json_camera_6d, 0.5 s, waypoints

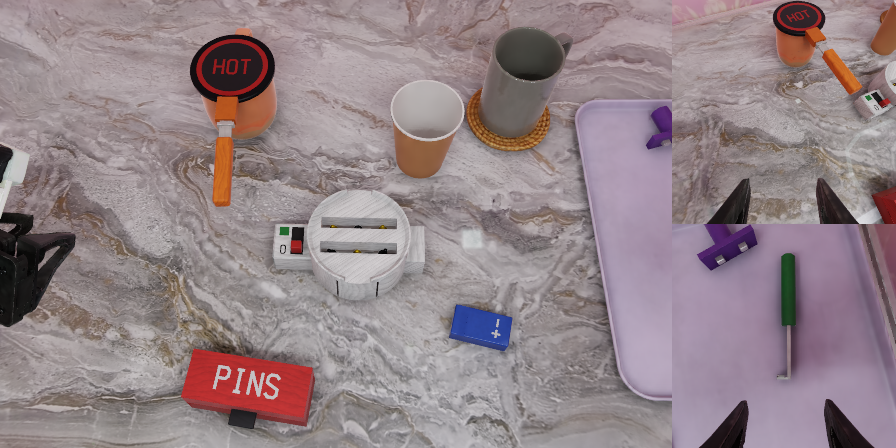R 442 15 701, 13 -3 99, 97 20 -12, 55. L -274 11 625, 34 -32 88, 90 37 -21, 46. Camera 723, -2 -45 -89
{"right": {"position": [0.442, 0.015, 0.701], "rotation": [0.192, -0.980, -0.055, 0.972, 0.197, -0.124], "gripper": 0.055}, "left": {"position": [-0.274, 0.011, 0.625], "rotation": [0.263, -0.869, -0.419, 0.903, 0.374, -0.210], "gripper": 0.046}}

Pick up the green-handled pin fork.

{"right": {"position": [0.449, 0.008, 0.730], "rotation": [0.190, -0.980, -0.054, 0.972, 0.196, -0.127], "gripper": 0.034}, "left": {"position": [-0.274, 0.011, 0.626], "rotation": [0.262, -0.870, -0.418, 0.903, 0.374, -0.210], "gripper": 0.046}}
